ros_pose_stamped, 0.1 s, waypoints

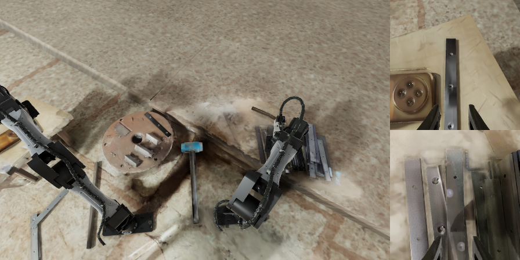R 240 -396 133, 50 -13 -86, -22 -97 2, 34. L 397 605 262, 54 44 -72, 63 -78 0, 32. Camera -182 -45 940, 55 -3 -84, -8 -100 -2
right_pose: {position: {x: 0.2405, y: -0.3958, z: 0.1331}, orientation: {x: 0.958, y: -0.106, z: 0.265, w: 0.039}}
right_gripper: {position: 0.0339}
left_pose: {position: {x: 0.3975, y: 0.6047, z: 0.2619}, orientation: {x: -0.873, y: -0.311, z: -0.354, w: 0.124}}
left_gripper: {position: 0.0322}

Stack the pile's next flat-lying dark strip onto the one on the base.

right_pose: {position: {x: 0.2402, y: -0.3946, z: 0.1114}, orientation: {x: 0.966, y: -0.111, z: 0.234, w: 0.017}}
right_gripper: {position: 0.0340}
left_pose: {position: {x: 0.3972, y: 0.6044, z: 0.2609}, orientation: {x: -0.873, y: -0.312, z: -0.353, w: 0.126}}
left_gripper: {position: 0.0316}
